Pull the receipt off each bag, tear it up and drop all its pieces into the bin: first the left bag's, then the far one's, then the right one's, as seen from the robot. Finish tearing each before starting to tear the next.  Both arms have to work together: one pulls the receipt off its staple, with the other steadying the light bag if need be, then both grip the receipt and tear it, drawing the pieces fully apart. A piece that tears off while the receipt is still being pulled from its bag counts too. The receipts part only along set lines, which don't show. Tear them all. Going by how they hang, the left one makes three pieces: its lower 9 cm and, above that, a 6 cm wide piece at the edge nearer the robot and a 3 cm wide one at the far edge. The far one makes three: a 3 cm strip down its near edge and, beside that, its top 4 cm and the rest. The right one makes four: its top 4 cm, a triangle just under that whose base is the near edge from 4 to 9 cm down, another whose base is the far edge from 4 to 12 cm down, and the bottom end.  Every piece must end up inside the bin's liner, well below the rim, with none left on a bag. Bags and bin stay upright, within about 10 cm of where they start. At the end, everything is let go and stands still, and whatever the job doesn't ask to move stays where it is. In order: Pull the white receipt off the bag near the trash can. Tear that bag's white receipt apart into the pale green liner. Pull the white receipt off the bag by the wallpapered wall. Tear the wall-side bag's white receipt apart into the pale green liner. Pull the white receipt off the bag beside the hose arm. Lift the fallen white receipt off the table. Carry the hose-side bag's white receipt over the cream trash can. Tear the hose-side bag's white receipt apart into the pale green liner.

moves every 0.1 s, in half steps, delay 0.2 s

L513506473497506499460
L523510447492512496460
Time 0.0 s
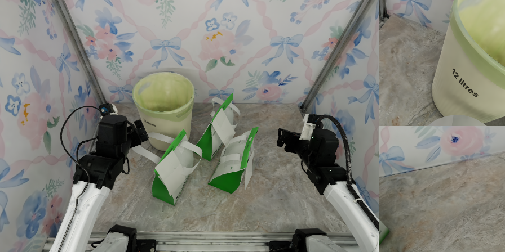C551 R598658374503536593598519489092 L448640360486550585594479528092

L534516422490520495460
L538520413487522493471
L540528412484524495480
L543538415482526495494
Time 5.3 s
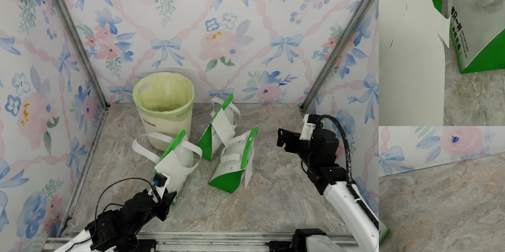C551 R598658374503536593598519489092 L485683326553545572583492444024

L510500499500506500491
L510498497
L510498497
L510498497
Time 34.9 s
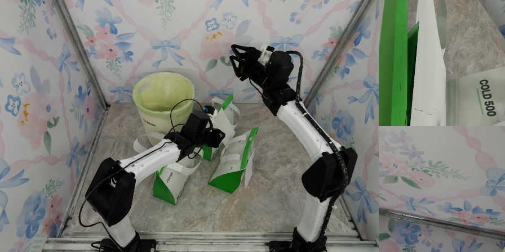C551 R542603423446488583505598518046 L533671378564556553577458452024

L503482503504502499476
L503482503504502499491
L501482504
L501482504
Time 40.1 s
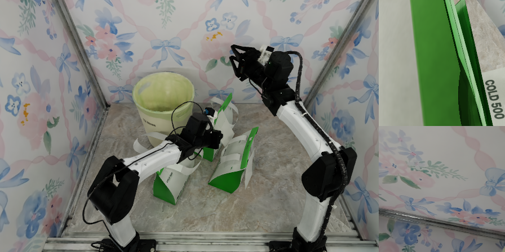C551 R542603423446488583505598517046 L533673379565554554576458450000

hold
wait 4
L494498487507502515500
L487494473515502529500
L489466470525504534500
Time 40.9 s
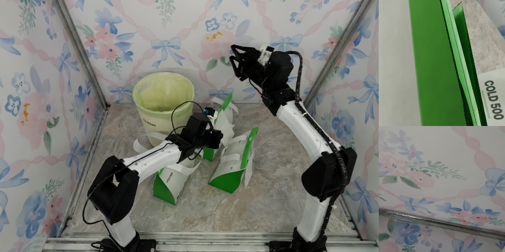C551 R542603423446488583505598517046 L533673379564554554576459450000

L494438468534508535500
L496420474537512526500
L490420474537516518500
L490420476537518512500
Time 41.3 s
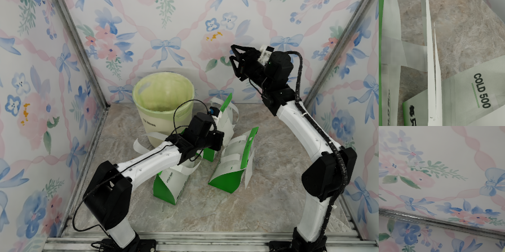C551 R542603423446488583505598517046 L533664374559554560579477443000

L493414479539520505500
L497416484539518503500
L498418488538518501500
L498412492540518500500
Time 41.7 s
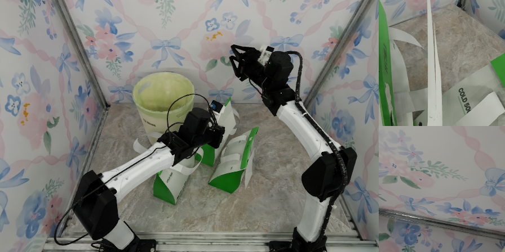C551 R542603423446488583505598517046 L531650372563543565575490434000

L496406495540518500500
L491404499545518505500
L485404505549518510500
L473418513552514519500
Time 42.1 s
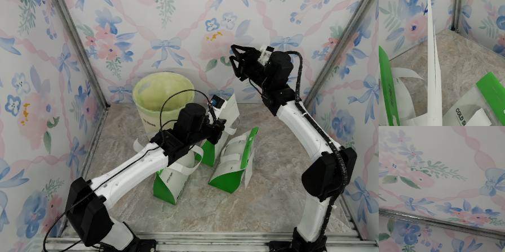C551 R542603423446488583505598517046 L530636371568531567569503428000

L466430519551512528500
L457450524552510532500
L452468527551508535500
L446496534549506537500
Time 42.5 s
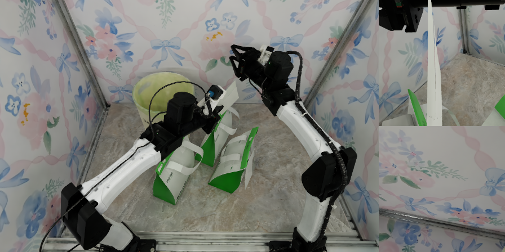C551 R542603423446488583505598517046 L525622374569518570565527429000

L445510540549506537500
L443520545548506540500
L443532547544504541500
R483494478501500504500 L443532547544504541500
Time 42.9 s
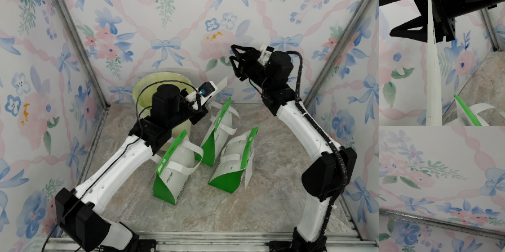C551 R542603423446488583505598517046 L514619381565512575560553440000

R465488454502498508500 L443534547542506541500
R449498445500496508500 L442536549542506539500
R437484434504494511500 L443538553540506540500
R442472434506494513500 L446546556538506541500
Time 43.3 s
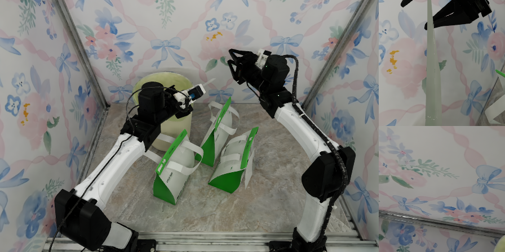C551 R537611422445493583506599512046 L502618389562506578549575455000

R449476443504496513500 L449554560534506542500
R453486450502496512500 L446560561531504540500
R449492451499496511500 L443558560531504540500
R449496449499496511500 L440554556533504540500
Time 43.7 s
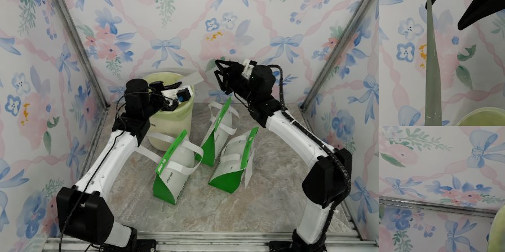C551 R525615415441494580503599510046 L491619397559500580535590474000

R448494447500496513500 L438548555536504541500
R450490446502496512500 L436544551534504542500
R452484446502496514500 L434542550531502540500
R452484448502496514500 L436538543526500538500
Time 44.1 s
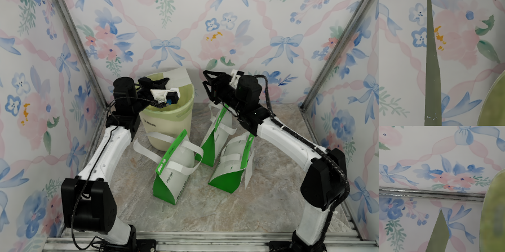C551 R515623409438498578502600504046 L478621405558496582518598493000

R454490452500496513500 L442532535521500533500
R470482463502498512500 L463524524514502525500
R473482468501500510500 L486520515507504517500
R477484474503500510500 L499524511500506508500
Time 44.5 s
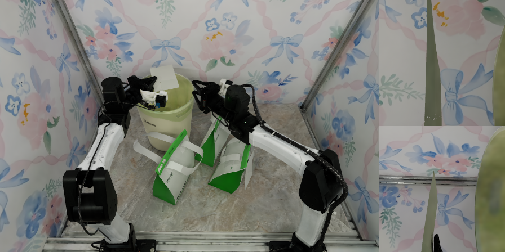C551 R505628402435499576500600501046 L468623410556495583502600505000

R475490472500498508500 L502530512497506505500
R478492476500498506500 L502532512494504502500
R481490479500498506500 L500532513494504502500
R484488482 L498532513494502500500
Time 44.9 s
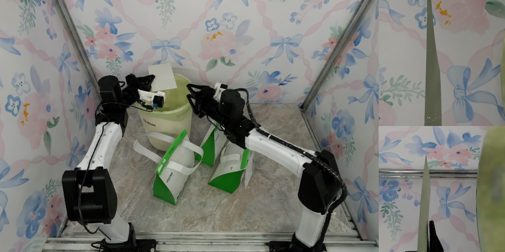C551 R501628399434498575498600501046 L468621409557494582498600509000

R484488482 L498530513494502500500
R484490482501498504500 L498522507
R484492482 L499512503
R485492484501498504500 L499506498
